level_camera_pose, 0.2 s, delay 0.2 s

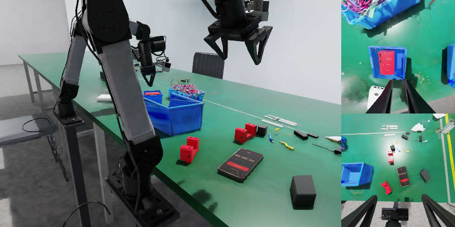R 168 63 570, 36 89 30, 61 2 -79, 92. L -101 252 1109, 13 99 2, 23 -1 -97, 27. Camera 361, 0 35 94, 100 0 0
R542516392536589530561502421092 L475563527513599502523499403027

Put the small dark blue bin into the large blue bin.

L477564526513599498520496402026
